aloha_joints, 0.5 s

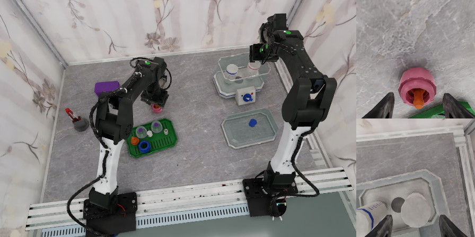R joints -4 117 108 -49 -1 0, 516 -361 176, 52 -5 -85, -10 -99 0, 62. L joints -28 136 115 -70 1 1, 413 104 40, 0 0 -100, -45 -90 0, 61. Camera -108 42 872, 46 -3 -89, -11 -99 -2
[-0.485, 2.379, 2.015, -1.213, 0.017, 0.013, 0.64, -0.077, 2.048, 1.882, -0.859, -0.014, -0.005, 0.64]

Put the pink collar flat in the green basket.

[-0.485, 2.388, 1.965, -1.154, 0.019, 0.012, 0.64, -0.077, 2.048, 1.882, -0.859, -0.014, -0.005, 0.64]
